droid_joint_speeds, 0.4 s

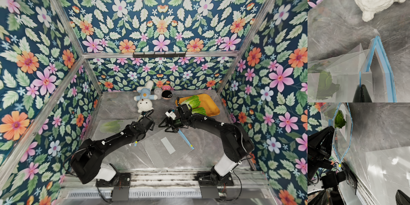R joints 29 97 60 -17 -51 41, 274 -4 139, -7 85 -52, 7 -52 -85, 85. L joints -41 82 49 -29 -40 -12, 309 182 126, 69 27 -67, -12 -87 -48, 1. Camera -124 52 890, 64 1 -77, 0 -100 -1

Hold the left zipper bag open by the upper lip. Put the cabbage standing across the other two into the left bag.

[0.00, 0.00, 0.00, 0.00, 0.00, 0.00, 0.12, -0.05, 0.15, -0.02, 0.07, -0.09, -0.08, 1.00]
